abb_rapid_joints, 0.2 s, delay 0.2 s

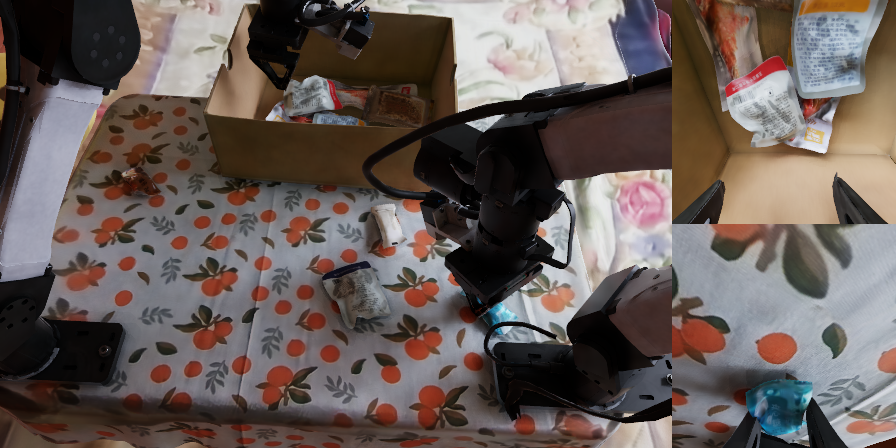R joints 47 73 31 -57 0 10, 87 -211 14, -10 -9 -99, 61 -79 1, 30. L joints -34 134 130 -81 -3 67, 398 52 107, 11 1 -99, -98 19 -10, 74. Camera -198 -43 557, 58 3 -81, 5 -100 0
T_ROB_R: MoveAbsJ [47.2,72.6,31.2,-56.6,-0.1,10.4], vmax, fine, tool0;
T_ROB_R: g_MoveTo 30.1;
T_ROB_L: MoveAbsJ [-34.3,134.1,129.7,-81.1,-3.2,66.9], vmax, fine, tool0;
T_ROB_L: g_MoveTo 74.2;

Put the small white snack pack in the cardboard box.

T_ROB_R: MoveAbsJ [46.2,71.9,34.5,-62.2,-0.8,9.8], vmax, fine, tool0;
T_ROB_R: g_MoveTo 26.1;
T_ROB_L: MoveAbsJ [-38.1,126.9,130.0,-88.9,-2.5,76.7], vmax, fine, tool0;
T_ROB_L: g_MoveTo 69.5;
